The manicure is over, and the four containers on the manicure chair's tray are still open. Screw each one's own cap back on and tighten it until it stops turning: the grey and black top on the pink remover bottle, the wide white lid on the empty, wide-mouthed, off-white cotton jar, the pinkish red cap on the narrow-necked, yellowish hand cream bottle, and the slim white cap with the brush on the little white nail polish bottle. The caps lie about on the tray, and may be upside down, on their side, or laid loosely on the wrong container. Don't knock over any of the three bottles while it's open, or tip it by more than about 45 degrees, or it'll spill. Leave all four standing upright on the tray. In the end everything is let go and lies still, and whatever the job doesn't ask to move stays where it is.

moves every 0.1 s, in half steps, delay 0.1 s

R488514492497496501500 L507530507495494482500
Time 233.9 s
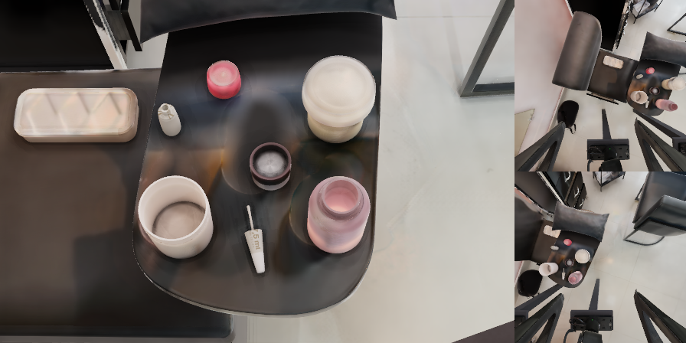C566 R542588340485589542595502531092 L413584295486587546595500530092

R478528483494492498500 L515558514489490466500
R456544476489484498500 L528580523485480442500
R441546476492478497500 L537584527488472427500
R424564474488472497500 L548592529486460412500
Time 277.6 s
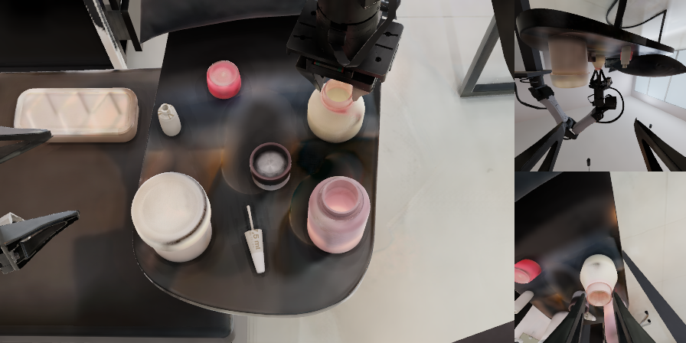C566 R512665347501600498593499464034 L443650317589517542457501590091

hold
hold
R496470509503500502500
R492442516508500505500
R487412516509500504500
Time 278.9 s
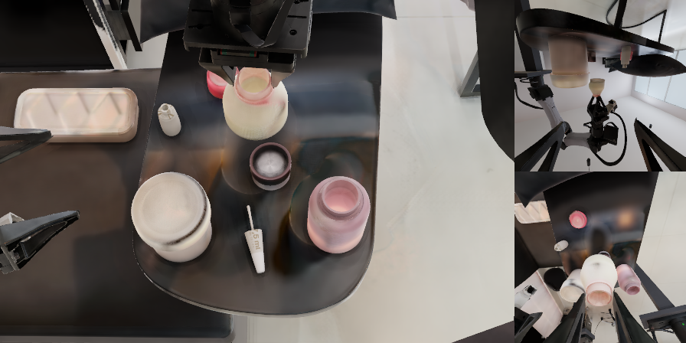C566 R485639332501600499600499497034 L443650317589517542457501590091

R367476423500462500500
R384488429498468499500
R399502435499472497500
R435522453499482497500
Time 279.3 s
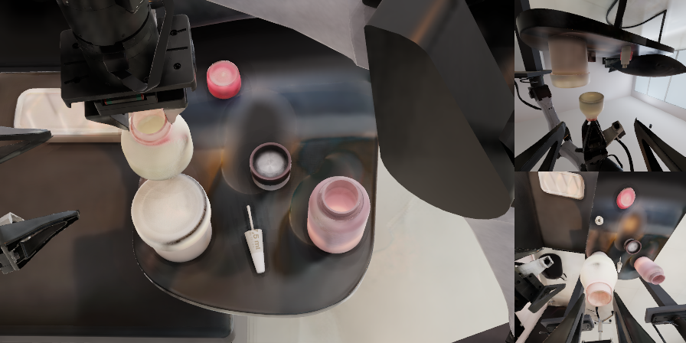C566 R464635320500600499598500518034 L443650317589517542457501590091

R460536469499490497500
R484530487
R493522496
R499516494
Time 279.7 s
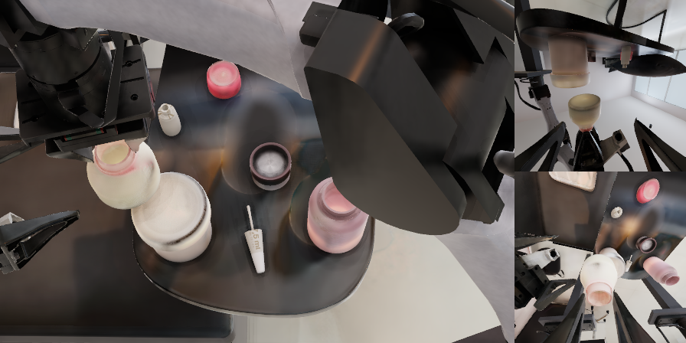C566 R459637316501600499597500522034 L443650317589517542457501590091

R499514494
R499514494
R499514494
R499514494
R501514496
R502510497
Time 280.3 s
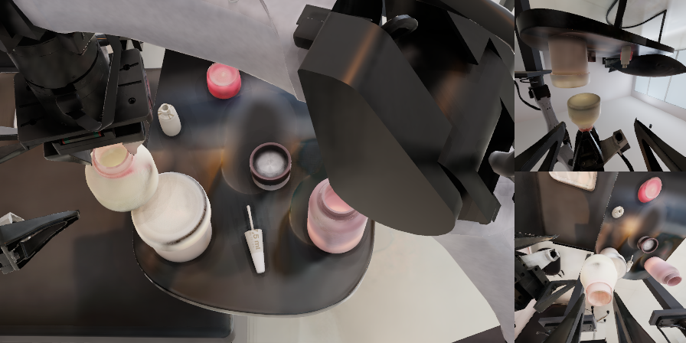C566 R459639316501600498597499522034 L443650317589517542457501590091

R503506499
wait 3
L517498492498504499500
L534496484498510499500
L554498483498516499500
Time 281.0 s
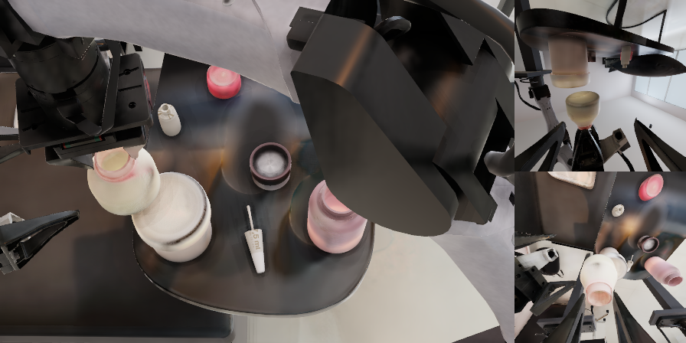C566 R459639315502600498597499522034 L443650317589517542457501590091

L573504483500524500500
L576508493497528501500
L574512500499528502500
L557512504497522501500
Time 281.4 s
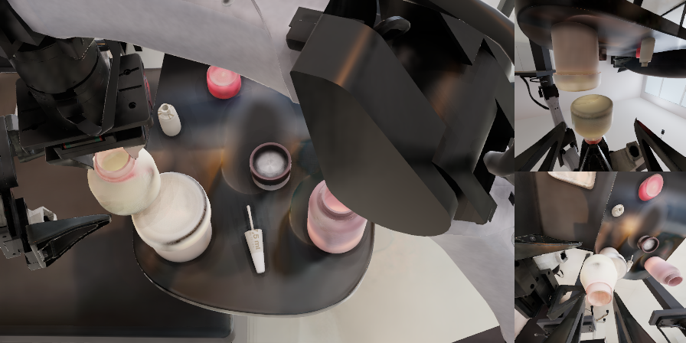C566 R459639316502600498597498522034 L453649316594517531469500595091

L547514502496518499500
L528514494494510498500
L517514489492504497500
L509516489492502497500
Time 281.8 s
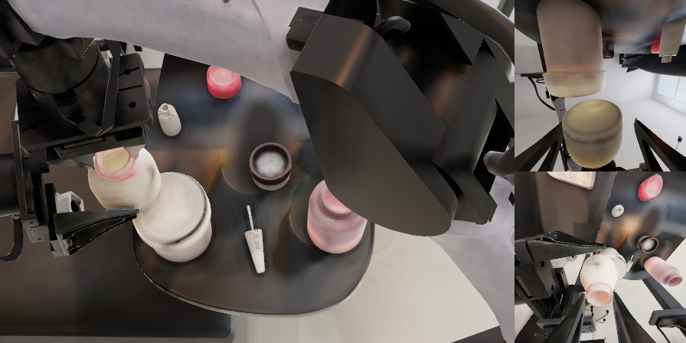C566 R459639316502600498597498522034 L460648317596518523477498597091

L507516490492502497500
L507516490492502497500
L508516491494502498500
L507518493494502498500
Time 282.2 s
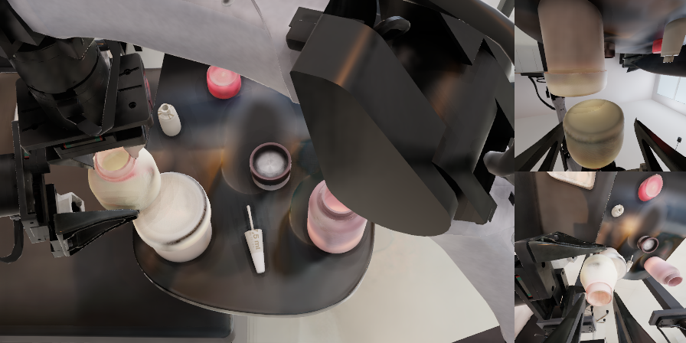C566 R459639316502600498597498522034 L460648317596517522478499597091

L507518493494502498500
L507518493494502498500
L505516492
L503510495
L502506497
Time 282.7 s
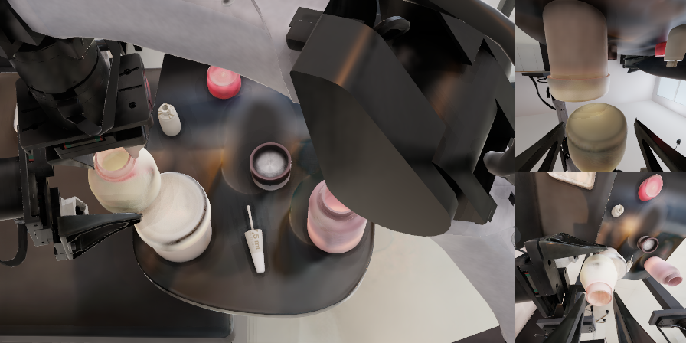C566 R459639316502600498597498522034 L460650317596517521478501598091

L502504497
L502502497
hold
hold
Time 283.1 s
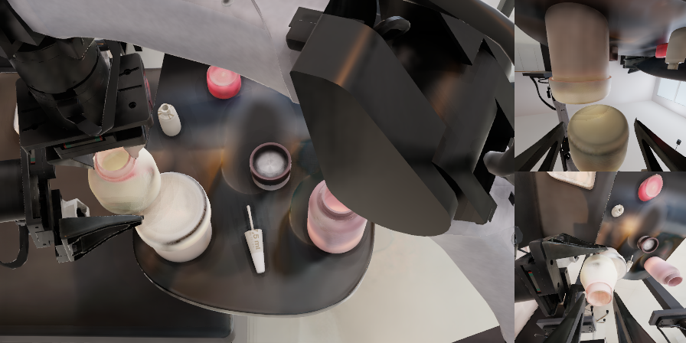C566 R459639316502600498597498522034 L461650316596517521478501598091

L500500500500500500460
L500500500500500500460
L500500500500500500460
L500500500500500500460
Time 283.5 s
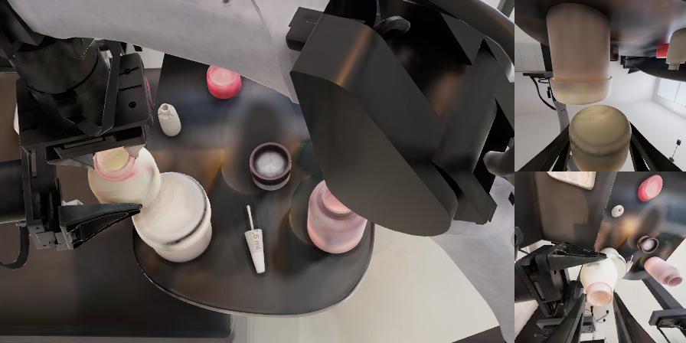C566 R459639316502600499597498522034 L461650316596517521479501598064

L500500500500500500460
L500500500500500500460
hold
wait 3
R501498498500500500525
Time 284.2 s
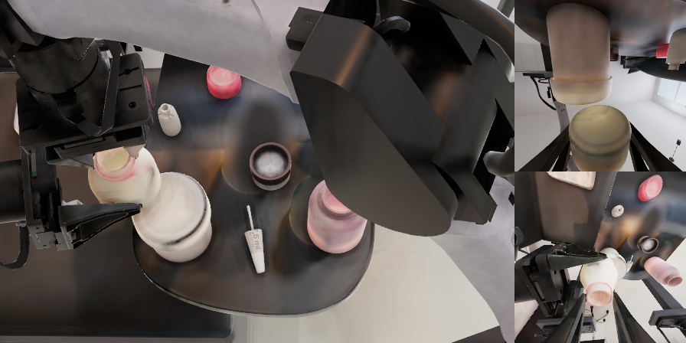C566 R459639316502600499597498522034 L461650316596517521479501598064

R500498500500500500525
R500500500500500500514
R500498500 L499496502
L499496502
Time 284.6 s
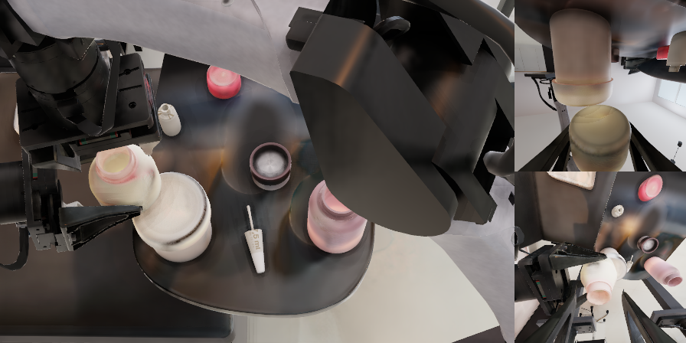C566 R459639316502600499597498522059 L461651316596518520479501598064

L499496502
R496482502 L498496503
R490466505501500503500 L499496502
R486436510503496507500 L499496502
R487416513503490507500 L499496502
R507440533501454503500 L499496502
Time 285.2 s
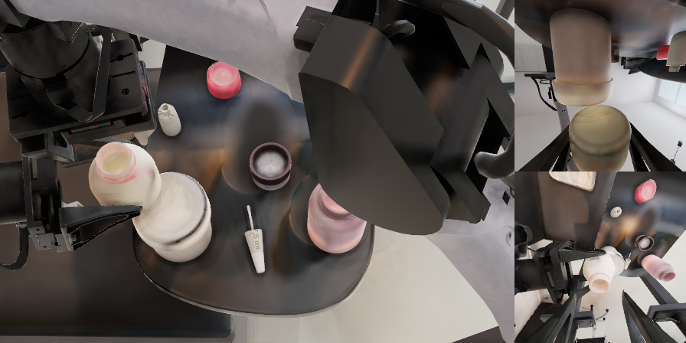C566 R459633316503600498597498523059 L461651316596518520479501598064

R522474555499418502500 L499496502
R541526569493388496500 L499496502
R550556580493370493500 L499498502
R545564582493360496500
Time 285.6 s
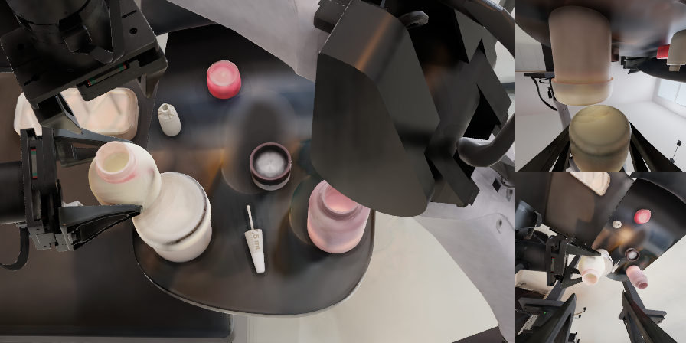C566 R463629324503600498579499561059 L461650316596518521479501598064

R536564583496352499500
R535560582496350502500
R540560581496348502500
R543562581496348499500
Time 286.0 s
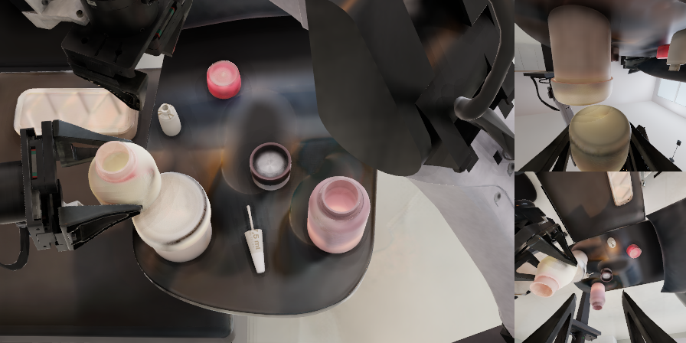C566 R468638336503600498530501595059 L461650316596518521479501598064

R544566579496348499500
R542572578494348498500
R545576574493348500500
R540590564493362500500
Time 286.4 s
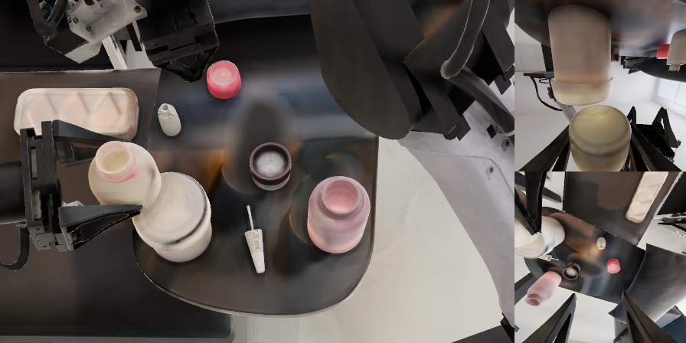C566 R474648349504600498461503592059 L461650316596518521479501598064

R536598555494378501500
R524586537497412501500
R512570525499442502500
R507538514501466503500
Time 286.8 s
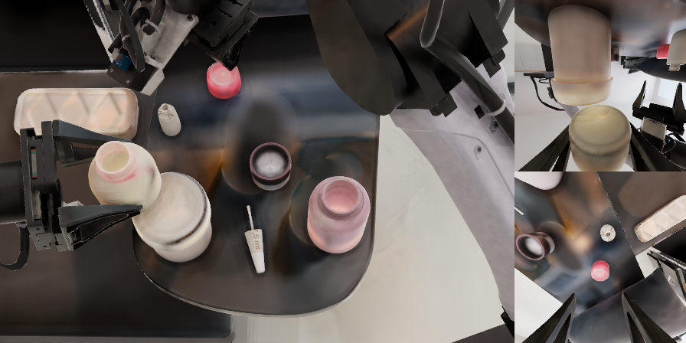C566 R477663358503600500417502556059 L461650316596518521479501598064

R509518508499482502500
R511510505497492501500
R510506507
R510506507
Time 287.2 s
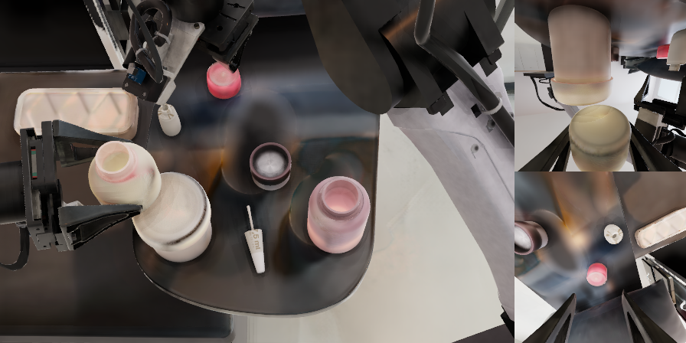C566 R477665359502600500413502550059 L461650316596518521479501598064

R508506505
R507506504
R504506501
R501506498
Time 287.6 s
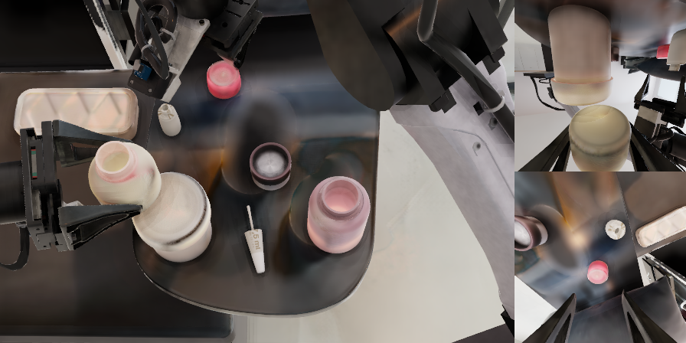C566 R478665360502600500413502549059 L461650316596518521479501598064

R498504496
R497502498
hold
hold
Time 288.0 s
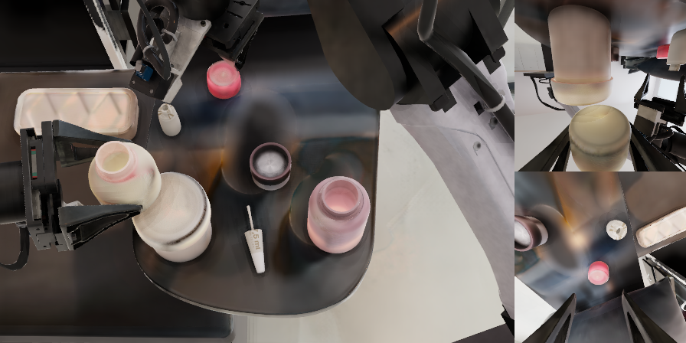C566 R478665359502600499413502549059 L461650316596518521479501598064

hold
hold
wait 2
R508528495497500498500
R517558492494500494500
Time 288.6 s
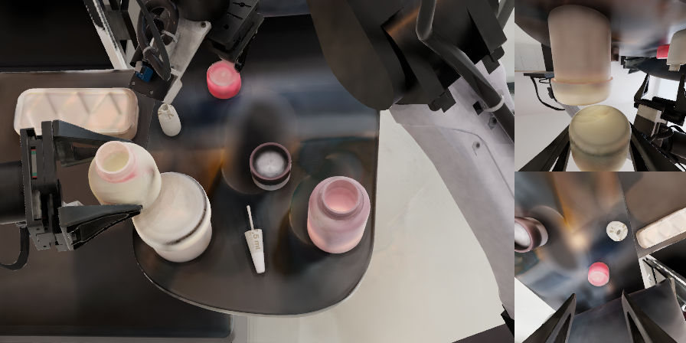C566 R478666359502600499413502549059 L461650316596518521479501598064

R520574491494500494500
R519576493494500494500
R511552498
R506534502500498500500
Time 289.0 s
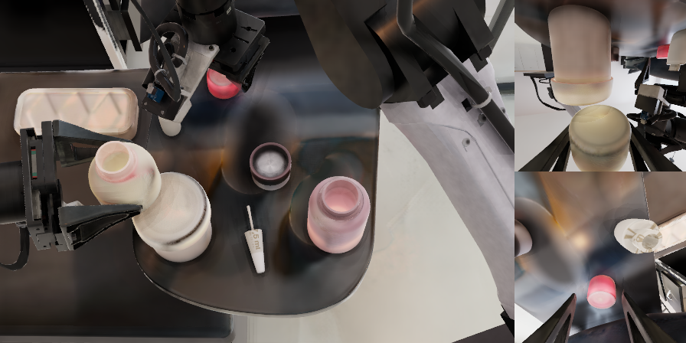C566 R480677359503600497413504550059 L461650316596518521479501598064

R501510506503498502500
R497492508505498503500
R499488504
R499488504
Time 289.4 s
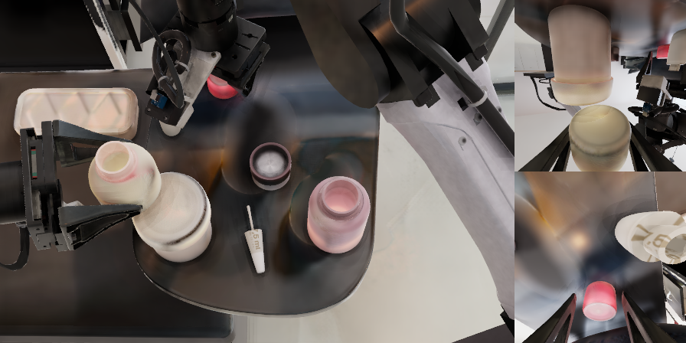C566 R479679359502600498413503549059 L461650316596518521479501598064

R501488503
R501488503
R501488503
R501488503
R499486504
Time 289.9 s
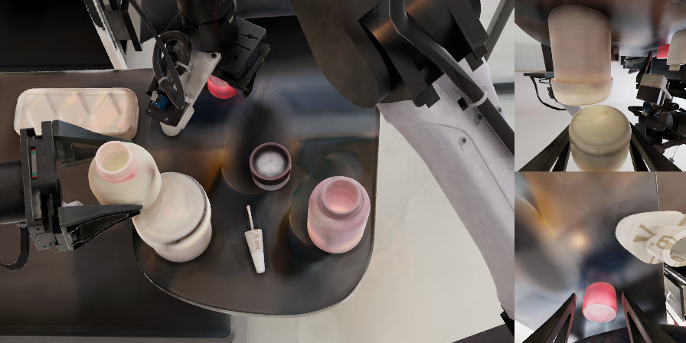C566 R479680359503600498413503549059 L461650316596518521479501598064

R498486506
R498486506
R499486504
R498486503
R497486505
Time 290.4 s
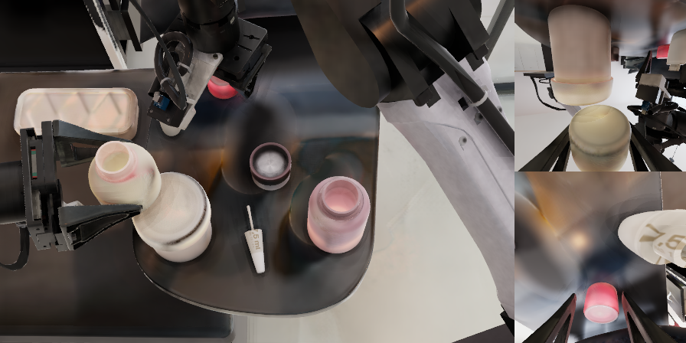C566 R480680359503600498413503549059 L461650316596518521479501598064

R497488505
R498492503
R498496503
hold
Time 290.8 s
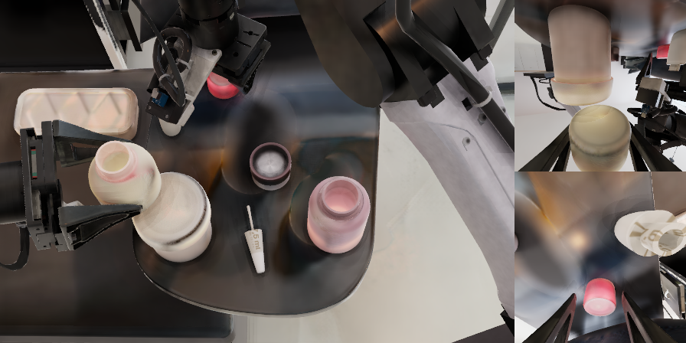C566 R479678360502600499413502549059 L461650316596518521479501598064

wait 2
R500500500500500500495
R499500502500500500495
R499500502500500500494
R499500502500500500494
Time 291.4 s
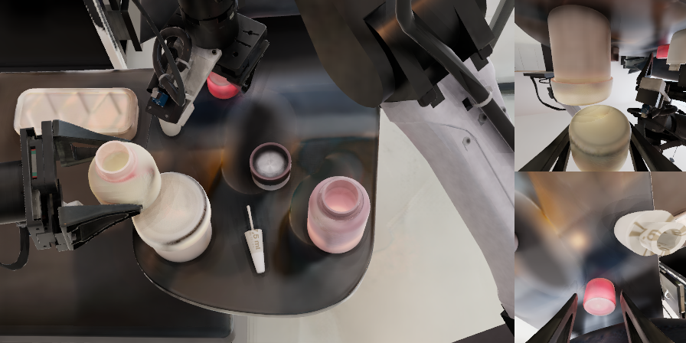C566 R479678360502600499413502549054 L461650316596518521479501598064

R499500502500500500494
R499500502500500500494
R498500503500500500494
R499502502500500500494
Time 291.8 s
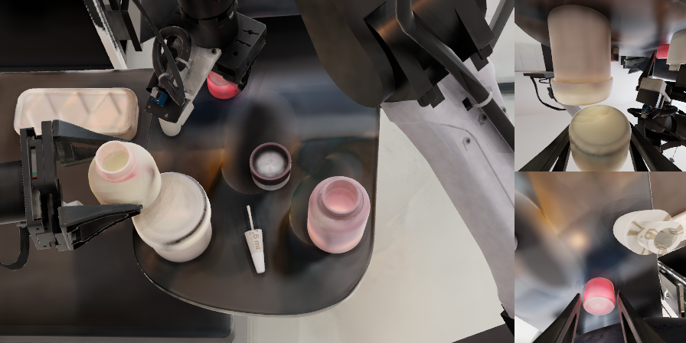C566 R479678360501600499413501549045 L461650316596518521479501598064

R500504500500500500494
R502506497498500499494
R503506495498500499494
R502506497498500499494
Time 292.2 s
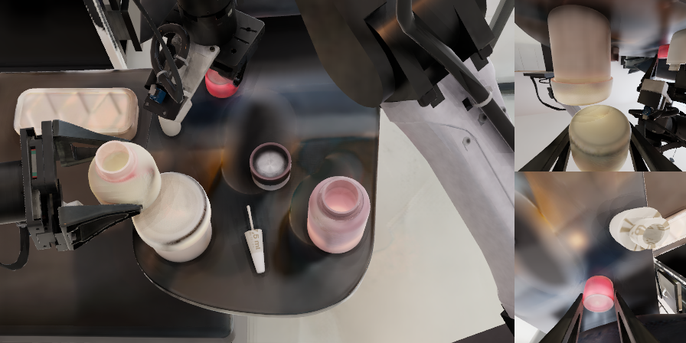C566 R479677361501600500413501549039 L461650316596518521479501598064

R502506497498500499495
R502506497498500499495
R498476503502500501507
R491444511505500503500
R491412511507500504500
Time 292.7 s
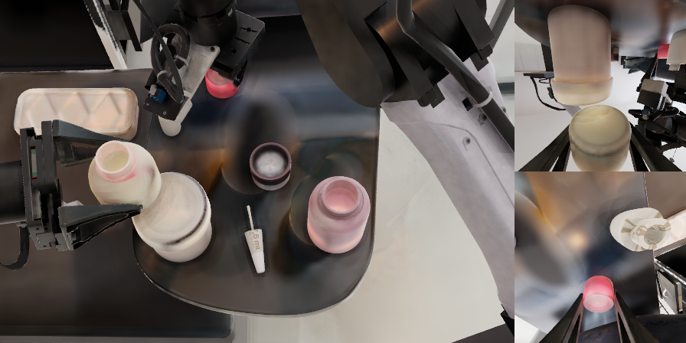C566 R479677360502600499413502549039 L461650316596518521479501598064

R487382516508500505500
R483352501510496507500
R475336486511492509500
R464350445508480505500
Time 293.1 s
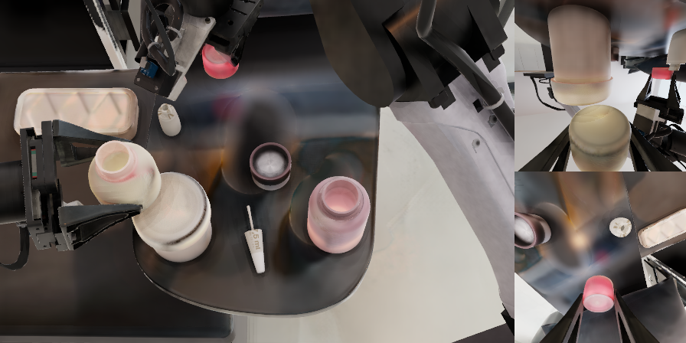C566 R479662359503600498413503549039 L461650316596518521479501598064

R449368410507470504500
R430388380505458503500
R424394374506454506500
R429398378506454506500
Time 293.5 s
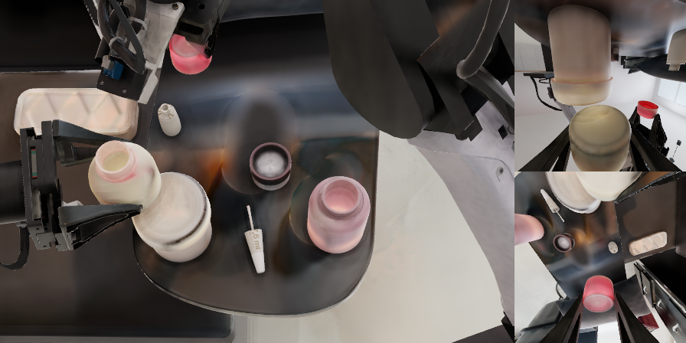C566 R473642345502600499406502534039 L461650316596518521479501598064

R433396383506454509500
R441408390505458508500
R449424395503460507500
R466470420501470503500
